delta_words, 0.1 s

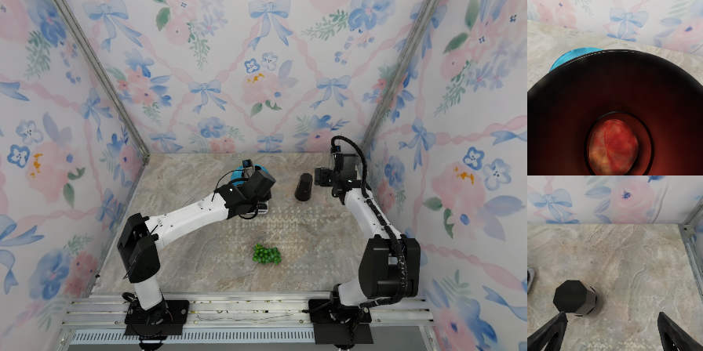R 254 683 563, 0 64 77, 100 0 0, 84. L -24 677 492, 11 63 77, 97 -23 5, 66. Camera 885, 0 78 63, 100 0 0

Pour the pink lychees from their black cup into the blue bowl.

R down 4 near 1 tipnear 1 close 1 L right 26 up 3 away 50 tipnear 13 ccw 9 tipright 17 close 41
